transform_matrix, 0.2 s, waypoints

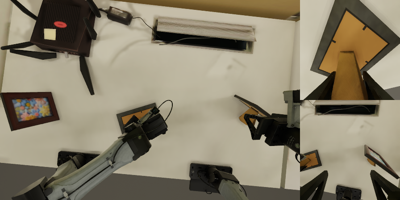R 290 -324 273, 39 15 -91, 10 -99 -12, 92. L 186 52 56, -2 4 -100, -58 -82 -2, 58. Camera 298 25 707, 2 -2 -100, 10 -99 2
right matrix: 0.915 0.096 0.392 0.290 0.040 -0.988 0.148 -0.324 0.402 -0.120 -0.908 0.273; gripper: 0.092
left matrix: 0.816 -0.578 -0.021 0.186 -0.577 -0.816 0.044 0.052 -0.043 -0.024 -0.999 0.056; gripper: 0.058

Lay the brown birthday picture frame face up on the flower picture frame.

right matrix: 0.946 0.203 0.251 0.299 0.056 -0.869 0.492 -0.251 0.318 -0.452 -0.834 0.237
left matrix: 0.777 -0.629 0.029 0.200 -0.625 -0.776 -0.080 0.044 0.073 0.044 -0.996 0.104; gripper: 0.018
